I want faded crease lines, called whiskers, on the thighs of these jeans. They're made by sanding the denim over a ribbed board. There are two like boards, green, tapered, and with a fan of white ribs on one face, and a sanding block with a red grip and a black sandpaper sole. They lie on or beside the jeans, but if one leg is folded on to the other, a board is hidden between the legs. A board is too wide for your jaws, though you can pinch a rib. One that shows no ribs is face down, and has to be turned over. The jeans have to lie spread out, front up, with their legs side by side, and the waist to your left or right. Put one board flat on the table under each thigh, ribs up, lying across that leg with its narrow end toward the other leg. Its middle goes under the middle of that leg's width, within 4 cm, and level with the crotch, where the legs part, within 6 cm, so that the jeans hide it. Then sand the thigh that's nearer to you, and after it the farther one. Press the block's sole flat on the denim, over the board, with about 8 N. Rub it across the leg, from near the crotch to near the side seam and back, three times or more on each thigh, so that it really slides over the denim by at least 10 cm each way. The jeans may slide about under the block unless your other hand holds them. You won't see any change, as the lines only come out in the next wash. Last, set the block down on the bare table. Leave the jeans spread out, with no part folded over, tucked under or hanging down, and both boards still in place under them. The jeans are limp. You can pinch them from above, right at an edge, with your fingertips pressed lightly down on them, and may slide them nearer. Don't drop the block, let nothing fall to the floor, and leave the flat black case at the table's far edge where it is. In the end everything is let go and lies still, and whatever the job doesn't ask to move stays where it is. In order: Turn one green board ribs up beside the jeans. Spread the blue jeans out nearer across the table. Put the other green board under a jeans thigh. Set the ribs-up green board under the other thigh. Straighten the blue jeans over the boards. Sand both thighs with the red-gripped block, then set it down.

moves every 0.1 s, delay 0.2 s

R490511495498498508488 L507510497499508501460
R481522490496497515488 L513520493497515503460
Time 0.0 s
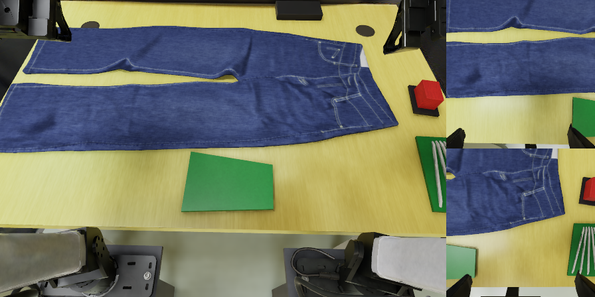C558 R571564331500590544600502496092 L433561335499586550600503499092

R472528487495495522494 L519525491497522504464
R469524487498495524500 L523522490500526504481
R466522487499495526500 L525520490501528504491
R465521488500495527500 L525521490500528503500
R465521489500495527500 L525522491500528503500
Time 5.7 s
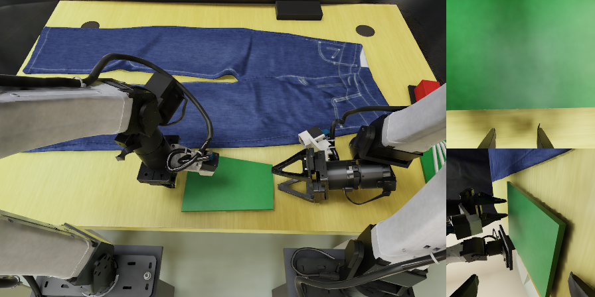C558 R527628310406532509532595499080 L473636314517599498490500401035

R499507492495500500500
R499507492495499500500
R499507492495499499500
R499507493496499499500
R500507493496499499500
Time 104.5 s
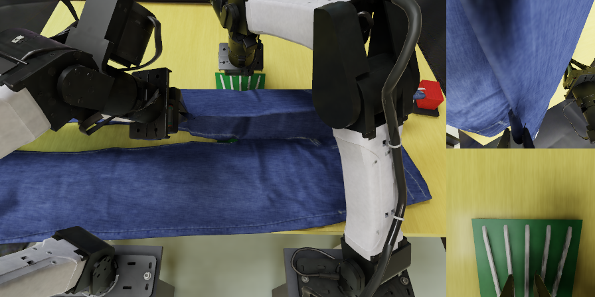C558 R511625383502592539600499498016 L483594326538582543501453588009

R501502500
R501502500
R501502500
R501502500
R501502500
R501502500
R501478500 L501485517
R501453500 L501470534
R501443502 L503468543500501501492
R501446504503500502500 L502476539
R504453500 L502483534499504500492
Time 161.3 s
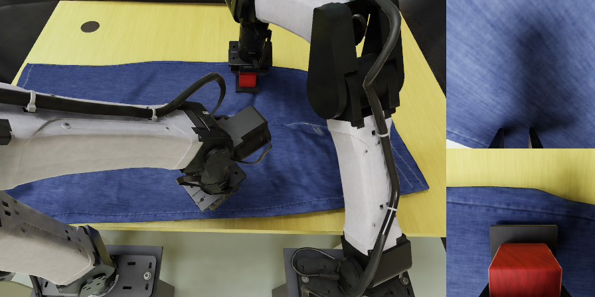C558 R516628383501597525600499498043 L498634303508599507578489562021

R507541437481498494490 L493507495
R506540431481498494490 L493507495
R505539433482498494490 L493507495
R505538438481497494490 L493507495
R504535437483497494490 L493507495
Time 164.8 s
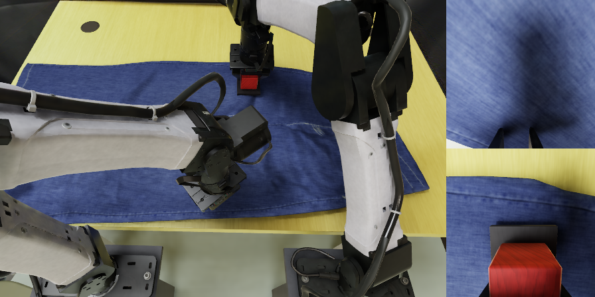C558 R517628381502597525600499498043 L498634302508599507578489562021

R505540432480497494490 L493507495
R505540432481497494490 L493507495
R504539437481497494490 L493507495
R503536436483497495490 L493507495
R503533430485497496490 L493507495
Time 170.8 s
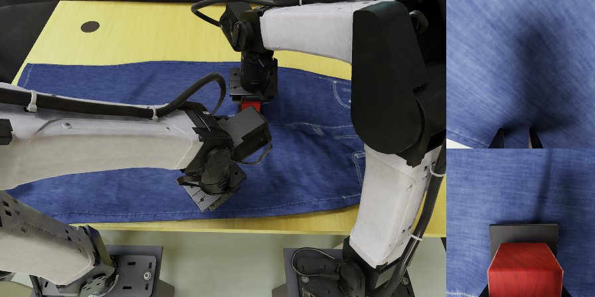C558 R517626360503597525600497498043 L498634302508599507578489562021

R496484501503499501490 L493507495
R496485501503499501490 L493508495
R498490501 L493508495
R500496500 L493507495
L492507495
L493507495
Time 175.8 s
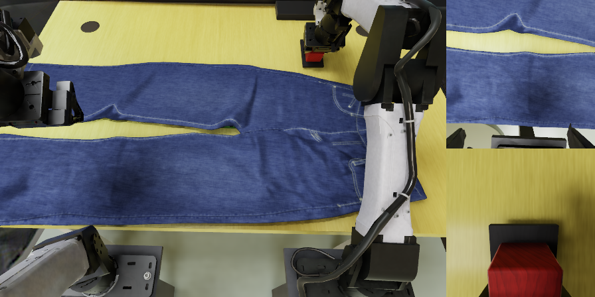C558 R566631413501589545600500499043 L431585317501593538600497504091

R500502500 L496471506514505503500
R500502500 L497472505514504503500
R500502499 L499474504513503502500
R500502499 L501475503513503502500
R500502499 L502475503512502502500
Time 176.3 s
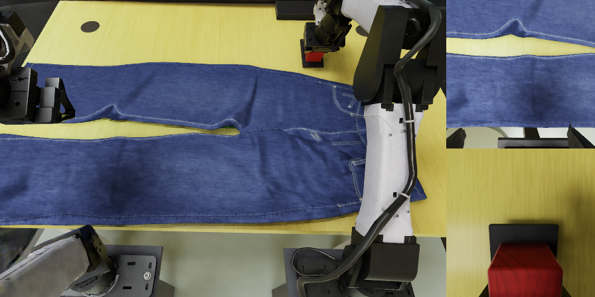C558 R566631414501589545600500499043 L429584318502592540600497500091

R500502499 L502475503512502503500
R500502499 L502475504513501503500
R500502499 L502480502511501502500
R500502499 L501485502508500502500
R500502499 L500493502504500501500
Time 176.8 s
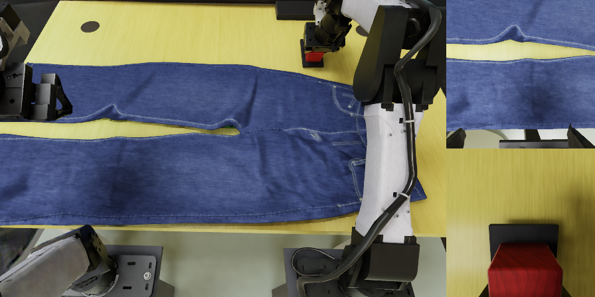C558 R566631414501589545600500499043 L429580318503590544600498499091

R500502499 L499498502
R500502499
R500502499
R500502499
hold
R500502499499500500540
R499502499499500500540
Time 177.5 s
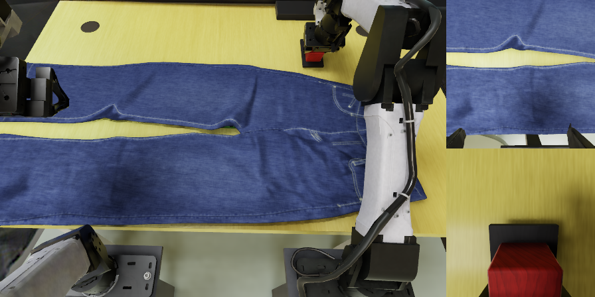C558 R566631414501589545600500499043 L429577319502587549600499498091

R499501500500500500540
R500496501501500500511
R499491503502499500505
R500490503
R500491503
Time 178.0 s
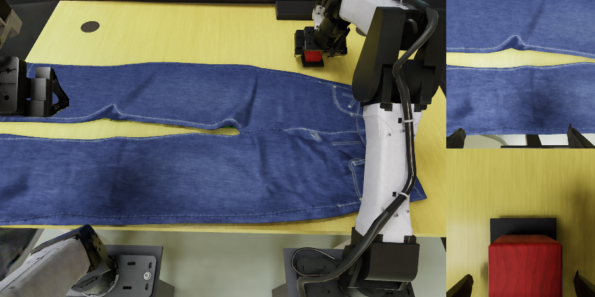C558 R566634413501590543600500499090 L429577319502587549600499498091

R500491503
R500471503
R500451502
R500439495504500500500
R499439486505500500500
R498446467
R497446456
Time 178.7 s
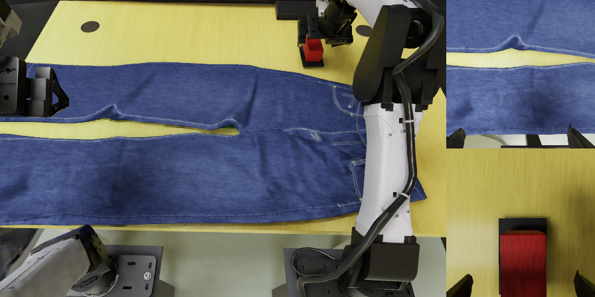C558 R566624412501590543600500499090 L429577319502587549600499498091

R498454461503500500500
R499465473504500500500
R499479481
R499487484
R499487486
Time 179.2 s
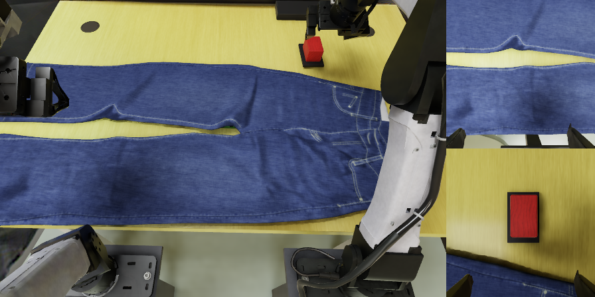C558 R565609398501590544600499499090 L429577319502587549600499498091

R499483489
R500481489
R500481490503500500500
R500482490
R500484491
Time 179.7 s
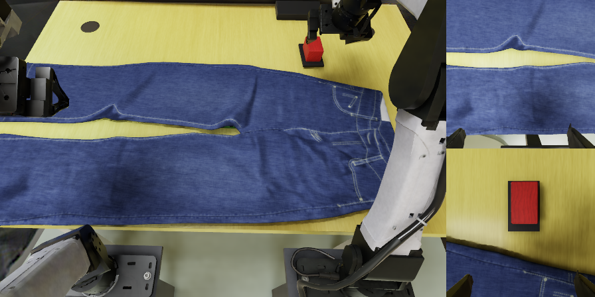C558 R565608394501590543600500499090 L429577319502587549600499498091

R500487492
R500488494
R500489495
R500489496
R500489496
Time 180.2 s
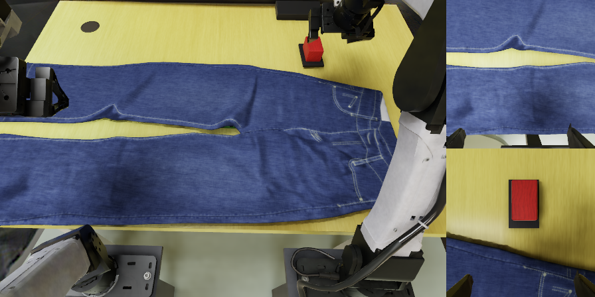C558 R564606392501590543600499499090 L429577319501587549600499498091

R500489497
R500493497
R500498498
R500502499
R500503499
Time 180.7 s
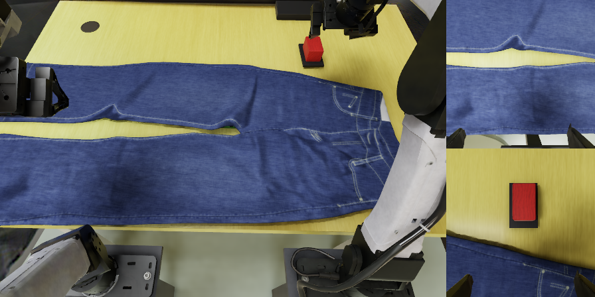C558 R564603392501589546600499499090 L429577319501587549600499498091

R500503499
R500502500
hold
hold
hold
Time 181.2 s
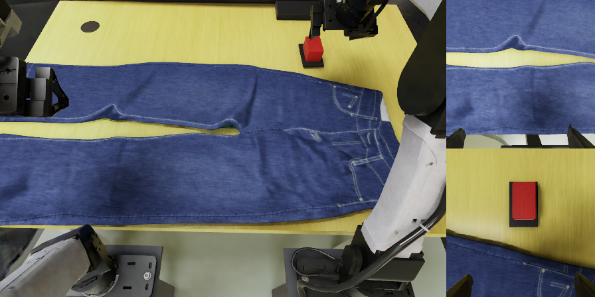C558 R564603391501589545600499499090 L429577319501587549600499498091

hold
hold
hold
hold
hold
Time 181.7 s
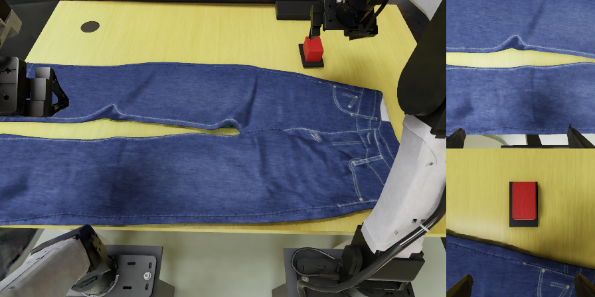C558 R564603391501589545600499499090 L429577319501587549600499498091

hold
hold
hold
hold
hold
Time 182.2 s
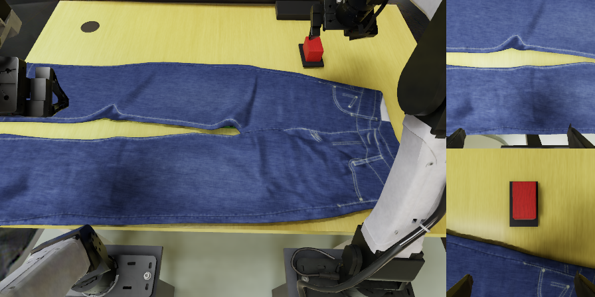C558 R564603391501589545600499499090 L429577319501587549600499498091

done
